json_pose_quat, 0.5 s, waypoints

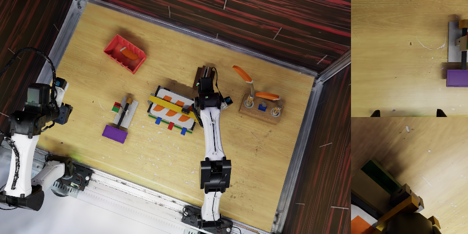R 378 -151 115, -1 0 -100, -69 -72 1, 38. L 214 332 263, 42 0 -91, -1 -100 0, 49. Camera 69 -144 1469, 20 7 -98, 33 -94 0
{"right": {"position": [0.378, -0.151, 0.115], "rotation": [0.003, 0.927, -0.374, -0.005], "gripper": 0.038}, "left": {"position": [0.214, 0.332, 0.263], "rotation": [0.002, 0.977, -0.003, 0.213], "gripper": 0.049}}

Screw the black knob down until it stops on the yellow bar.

{"right": {"position": [0.378, -0.150, 0.115], "rotation": [0.001, 0.930, -0.369, -0.007], "gripper": 0.062}, "left": {"rotation": [0.002, 0.977, -0.003, 0.212], "gripper": 0.050}}
